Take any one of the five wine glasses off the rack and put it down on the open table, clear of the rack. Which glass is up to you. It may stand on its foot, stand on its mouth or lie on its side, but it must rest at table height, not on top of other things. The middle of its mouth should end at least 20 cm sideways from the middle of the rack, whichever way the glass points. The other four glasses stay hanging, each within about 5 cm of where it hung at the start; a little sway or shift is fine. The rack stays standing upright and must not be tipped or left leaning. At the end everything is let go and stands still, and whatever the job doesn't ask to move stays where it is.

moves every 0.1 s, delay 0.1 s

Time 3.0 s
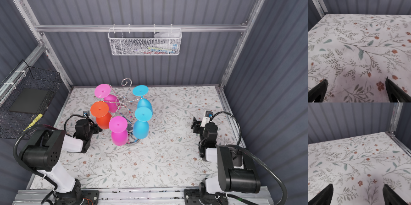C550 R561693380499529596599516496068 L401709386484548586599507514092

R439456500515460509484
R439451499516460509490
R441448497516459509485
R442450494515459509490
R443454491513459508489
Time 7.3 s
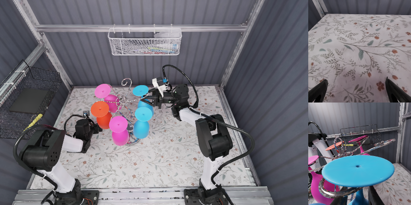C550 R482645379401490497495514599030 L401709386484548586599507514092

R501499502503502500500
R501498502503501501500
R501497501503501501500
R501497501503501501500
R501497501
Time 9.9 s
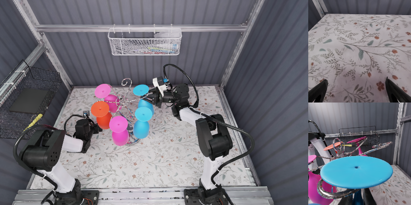C550 R483643380401489499498509600016 L401709386484548586599507514092

R511495502503503500490
R511496499503503500490
R512495496503503500490
R512495493502503500490
R512494491
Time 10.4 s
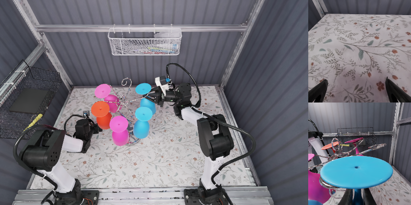C550 R486643382401489501501506600016 L401709386484548586599507514092

R510494488
R508494486
R505495484502500500490
R503494483503500500490
R502494483504499500490
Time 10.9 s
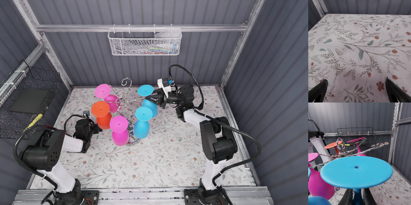C550 R488643379401489503502506600016 L401709386484548586599507514092

R500495483503499500490
R498497486
R495499486502498500490
R493498488503497500490
R492496489503497500490
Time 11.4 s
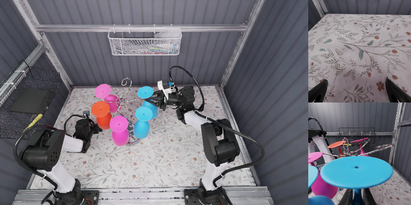C550 R487643375401489501501503600016 L401709386484548586599507514092

R491497491503497500490
R491498492503497500490
R490498493503497500490
R490499495503497500490
R489500497502497500490
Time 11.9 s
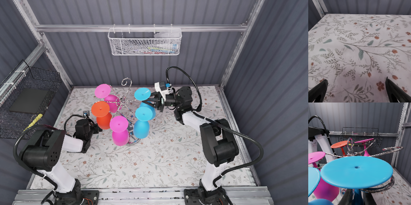C550 R484642373401489498498499600016 L401710386484548586599507514092

R488502499502497500490
R488504502
R488504503502498500490
R487504505503498500490
R487503507503498500490
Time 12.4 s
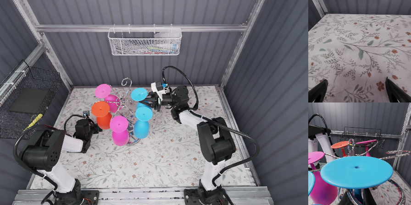C550 R480643374401489494495495600016 L401710386484548586599507514092

R490503511503499501490
R494503514503500501490
R497502514504501501490
R499500513505502501490
R500498511506502501490
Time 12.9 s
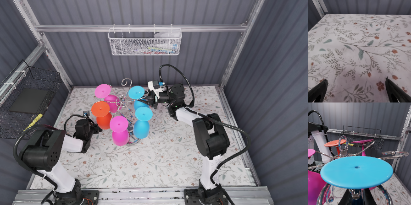C550 R477644378401488493494490599016 L401710386484548586599507514092

R501498512506502501490
R501499512505502501490
R501500510503501500490
R501500507
R501500504
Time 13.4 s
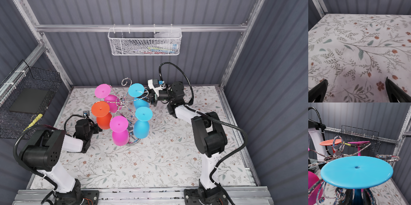C550 R477642381401488494496484599016 L401710386484548586599507514092

R501503503
R501504503
R501504503
R501504503
R501504503
R500503501
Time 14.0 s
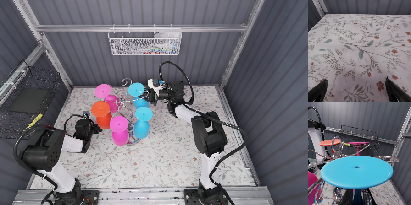C550 R477642382401488494496483598016 L401710386484548586599507514092

hold
hold
hold
hold
R502499503502501500490
R505498508503502501490
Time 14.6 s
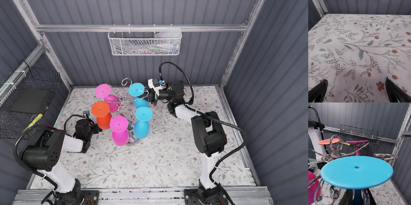C550 R477643382401488494496484599016 L401710386484548586599507514092

R506497510503502501490
R507497510502502501490
R507497508502502501490
R507496506
R507496506501502501490
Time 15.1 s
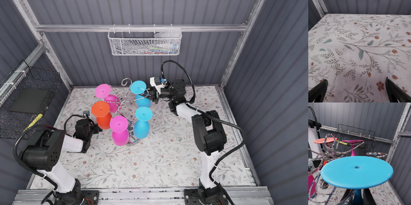C550 R479642386401488497499482598016 L401710386484548586599507514092

R508497507
R508497507500503501490
R509496509499503501490
R512497510498504501490
R515496513498504501490
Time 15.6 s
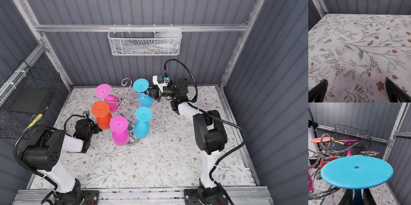C550 R483641389401487500503481598016 L401710386484548586599507514092

R517498515497505501490
R518498517497506501490
R519502519498508501490
R519504522498511502490
R521510530498517504490
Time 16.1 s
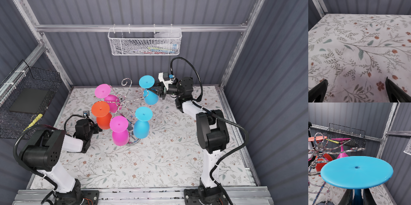C550 R490641395401487508510483598016 L401710386484548586599507514092

R522517537498523506490
R524525542498529507490
R525530544499533508490
R529533547499539509490
R534534550500544509490
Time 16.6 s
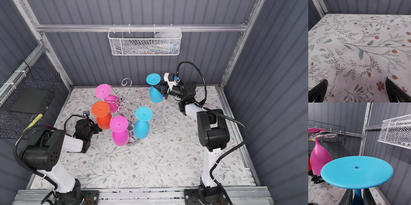C550 R498651409410483539541489590016 L401710386484548586599507514092

R539537549500546509490
R541538547500547508490
R539535540501544507490
R534531532502540506490
R528524524503534506490
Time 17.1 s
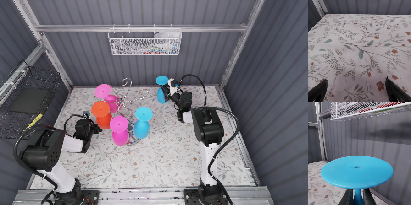C550 R510669426439483578579498561015 L401710386484548586599507514092

R526520518504530505490
R521514513504525505490
R517508509506521504490
R510501506507515504490
R506496503509511503490
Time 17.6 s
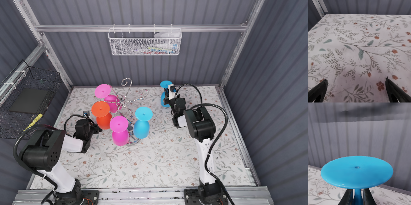C550 R518686433469488594595501531015 L401710386484548586599507514092

R502494500509506503490
R500494498509503503490
R499497497507501502490
R498501497505500501490
R498501497504500501490
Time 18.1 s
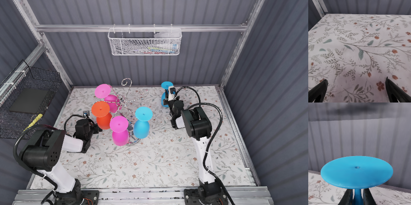C550 R519688434474484595596501526015 L401710386484548586599507514092

R497501497503500501490
R498500497
R497500496
R497500496
R498500496
R498500497
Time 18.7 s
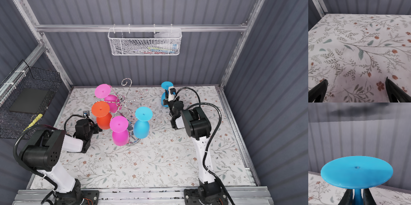C550 R519688434475482595597501526015 L401710386484548586599507514092

R498500497
R498500497
R498500498
R499500498
hold
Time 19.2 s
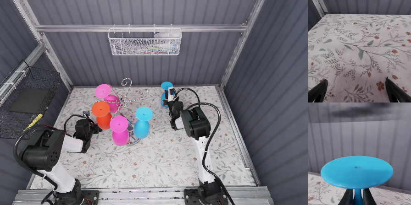C550 R518688434475481595597501526015 L401710386484548586599507514092

hold
R500501500500499500531
R500502500499499500531
R502503494496499499539
R503505488493499498515
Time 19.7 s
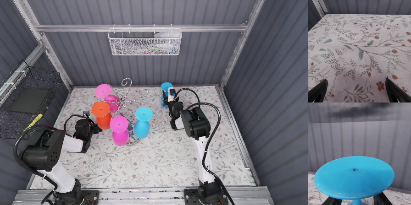C550 R518689433475482595597501526052 L401710386484548586599507514092

R507502475488499497508
R510488467487500496500
R512469462489500497500
R512461462490500497500
R510463468491500497500
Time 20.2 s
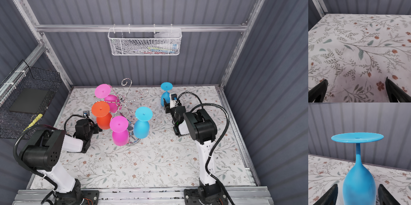C550 R522691419474502596596501526059 L401710386484548586599507514092

R509469473492500497500
R507473482495500498500
R505477487498500499500
R504484493
R503489496
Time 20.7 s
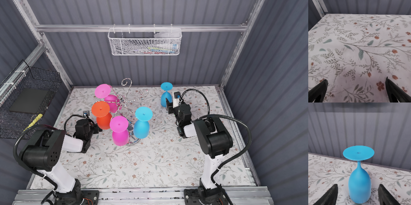C550 R524682411474507596596501526059 L401710386484548586599507514092

R502490498
R502488499
R502487499
R502486499
R502487499
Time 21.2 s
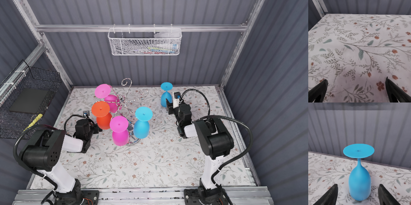C550 R524682411474509596596501526059 L401710386484548586599507514092

R501491500
R500496500
R500500501
hold
hold
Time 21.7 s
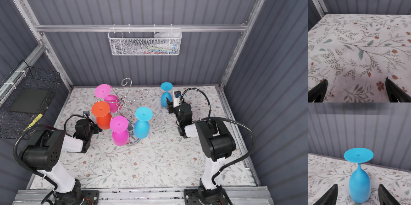C550 R524680410474508596596501526059 L401710386484548586599507514092

hold
hold
hold
hold
hold
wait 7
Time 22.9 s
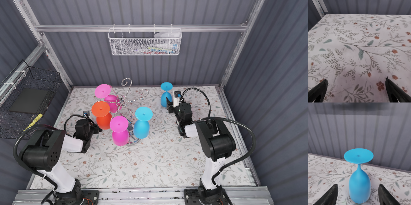C550 R524680410474508596596501527059 L401710386484548586599507514092

done
